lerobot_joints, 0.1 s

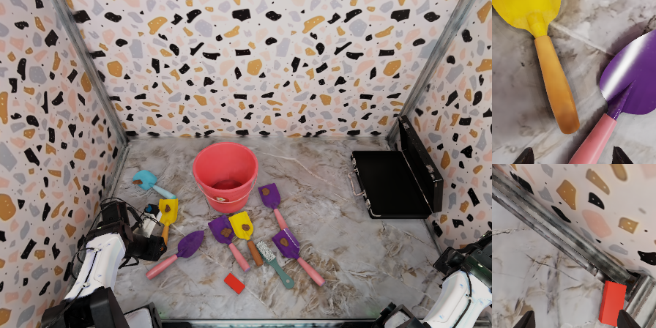R joints -53 49 35 -39 5 -6, 132 -510 131, 31 -52 -80, -78 -62 11, 59. L joints 20 68 37 -45 17 31, 225 331 74, 35 -21 -91, -25 -96 12, 52. Camera -132 58 876, 65 0 -76, 0 -100 0
{"right_j1.pos": -53.1, "right_j2.pos": 49.3, "right_j3.pos": 35.2, "right_j4.pos": -39.4, "right_j5.pos": 4.8, "right_j6.pos": -6.2, "right_grip.pos": 64, "left_j1.pos": 19.8, "left_j2.pos": 68.2, "left_j3.pos": 37.0, "left_j4.pos": -45.4, "left_j5.pos": 17.5, "left_j6.pos": 31.0, "left_grip.pos": 56}

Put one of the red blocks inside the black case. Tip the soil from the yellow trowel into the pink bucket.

{"right_j1.pos": -61.6, "right_j2.pos": 48.0, "right_j3.pos": 31.7, "right_j4.pos": -38.9, "right_j5.pos": -0.5, "right_j6.pos": -9.0, "right_grip.pos": 63, "left_j1.pos": 16.8, "left_j2.pos": 69.7, "left_j3.pos": 39.6, "left_j4.pos": -43.8, "left_j5.pos": 12.9, "left_j6.pos": 18.0, "left_grip.pos": 57}
